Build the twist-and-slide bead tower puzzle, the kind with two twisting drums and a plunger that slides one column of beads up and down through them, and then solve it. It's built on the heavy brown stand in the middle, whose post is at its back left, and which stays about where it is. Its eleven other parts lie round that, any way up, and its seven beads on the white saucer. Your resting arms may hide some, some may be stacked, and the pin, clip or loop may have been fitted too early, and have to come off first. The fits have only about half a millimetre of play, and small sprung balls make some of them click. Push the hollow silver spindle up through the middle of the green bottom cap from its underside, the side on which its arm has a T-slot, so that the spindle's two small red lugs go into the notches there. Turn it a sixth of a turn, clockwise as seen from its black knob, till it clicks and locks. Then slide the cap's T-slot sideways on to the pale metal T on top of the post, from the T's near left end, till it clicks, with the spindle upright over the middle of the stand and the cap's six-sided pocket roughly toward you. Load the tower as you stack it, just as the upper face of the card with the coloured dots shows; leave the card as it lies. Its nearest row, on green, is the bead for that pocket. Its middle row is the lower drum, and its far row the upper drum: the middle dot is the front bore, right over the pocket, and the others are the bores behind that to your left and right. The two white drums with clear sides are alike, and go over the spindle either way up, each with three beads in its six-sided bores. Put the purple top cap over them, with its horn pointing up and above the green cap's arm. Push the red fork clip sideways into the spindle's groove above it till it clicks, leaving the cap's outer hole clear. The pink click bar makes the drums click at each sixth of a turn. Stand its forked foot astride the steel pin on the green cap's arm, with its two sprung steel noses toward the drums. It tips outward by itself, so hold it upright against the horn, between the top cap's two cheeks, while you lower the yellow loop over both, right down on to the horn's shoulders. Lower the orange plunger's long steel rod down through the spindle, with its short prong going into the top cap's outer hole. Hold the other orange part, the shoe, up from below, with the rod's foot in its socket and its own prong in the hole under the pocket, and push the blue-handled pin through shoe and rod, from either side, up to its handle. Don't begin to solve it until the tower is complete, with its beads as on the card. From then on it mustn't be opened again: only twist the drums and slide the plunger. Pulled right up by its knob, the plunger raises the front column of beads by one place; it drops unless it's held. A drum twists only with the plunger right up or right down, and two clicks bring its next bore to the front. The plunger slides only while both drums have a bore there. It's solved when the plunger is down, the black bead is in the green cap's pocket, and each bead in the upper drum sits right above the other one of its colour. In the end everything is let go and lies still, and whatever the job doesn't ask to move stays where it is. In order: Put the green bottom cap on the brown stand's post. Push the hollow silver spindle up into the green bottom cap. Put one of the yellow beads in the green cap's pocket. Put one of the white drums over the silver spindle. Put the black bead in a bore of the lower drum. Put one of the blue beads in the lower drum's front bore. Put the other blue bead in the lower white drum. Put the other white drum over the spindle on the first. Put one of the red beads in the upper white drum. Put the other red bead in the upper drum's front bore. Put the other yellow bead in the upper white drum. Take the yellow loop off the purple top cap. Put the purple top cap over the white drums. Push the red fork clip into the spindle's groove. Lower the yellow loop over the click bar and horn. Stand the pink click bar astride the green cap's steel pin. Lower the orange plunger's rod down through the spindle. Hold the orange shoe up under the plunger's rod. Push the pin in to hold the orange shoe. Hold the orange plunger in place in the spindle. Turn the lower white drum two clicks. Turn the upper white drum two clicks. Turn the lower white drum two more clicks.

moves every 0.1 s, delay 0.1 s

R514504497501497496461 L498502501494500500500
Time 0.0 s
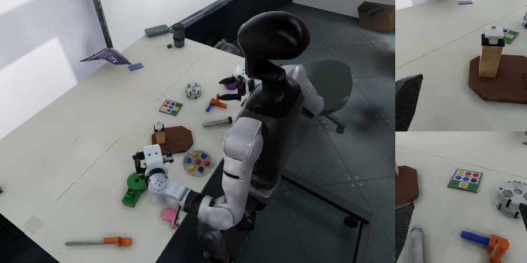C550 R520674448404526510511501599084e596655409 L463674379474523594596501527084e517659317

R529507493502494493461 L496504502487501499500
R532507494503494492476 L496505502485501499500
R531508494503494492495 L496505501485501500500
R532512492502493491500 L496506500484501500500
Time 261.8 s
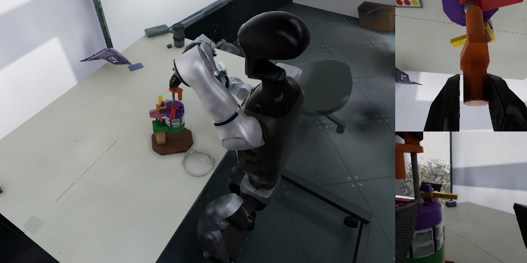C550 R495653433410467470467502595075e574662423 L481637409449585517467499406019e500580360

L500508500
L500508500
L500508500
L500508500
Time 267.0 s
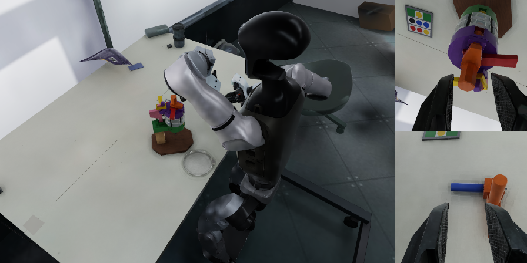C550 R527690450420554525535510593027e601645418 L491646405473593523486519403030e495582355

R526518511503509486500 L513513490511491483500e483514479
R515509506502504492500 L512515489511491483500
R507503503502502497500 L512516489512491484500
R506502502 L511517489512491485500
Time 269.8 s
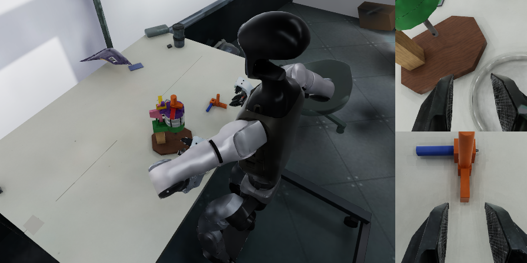C550 R535696453432565534545500589027e602644417 L494688387490550586593536490030e483628324

L499500505504491491500
L501499503503495494500
L503498502501498497500
L505498501
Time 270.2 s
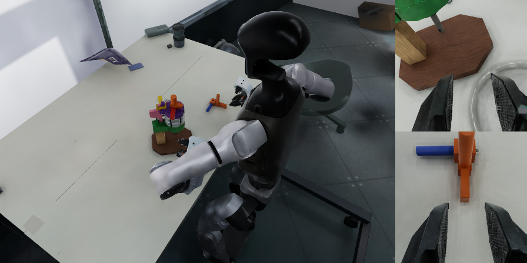C550 R535696453432565534545500589027e602644417 L492689388486548586595530499030e483631325

L505498501
L505498501501500497500
L504499501
L503499500
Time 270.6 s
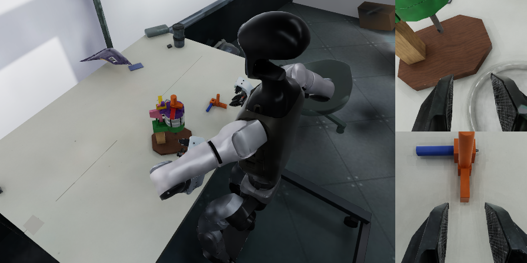C550 R535696453432565534545500589027e602644417 L493689389486548586596529499030e483631325

L502500500
hold
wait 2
R492507504
R486512507
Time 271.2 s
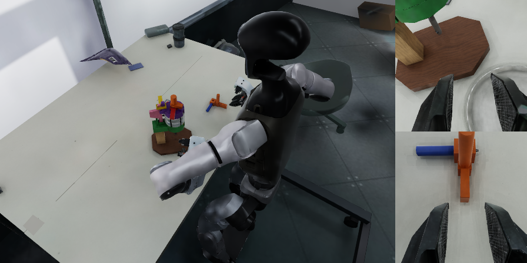C550 R535696453432565535545500589027e601645417 L493689389486548587596528499030e483631325

R486515506
R492516504
R493514503
R492512503
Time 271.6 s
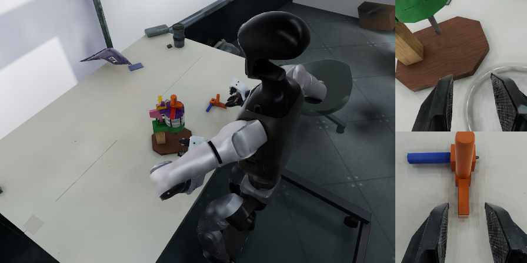C550 R531700456432564535546500589027e597649419 L493689389486548587596528499030e483631325

R493510502
R495507501
R495506500
R494506500
